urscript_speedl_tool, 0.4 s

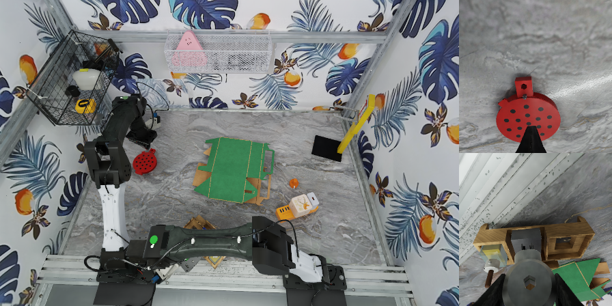R -121 791 177, 17 95 27, -71 -7 71, 48. L -356 832 597, 0 100 -2, 93 0 -37, 0. Camera 903, -1 83 56, 100 1 0

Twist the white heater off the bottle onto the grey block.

speedl(in_tool([-0.002, 0.001, 0.001, 0.00, 0.00, 0.00]), a=5) # right
rq_move(149) # right
speedl(in_tool([0.000, 0.000, 0.000, 0.00, 0.00, 0.00]), a=5) # left
rq_move(255) # left
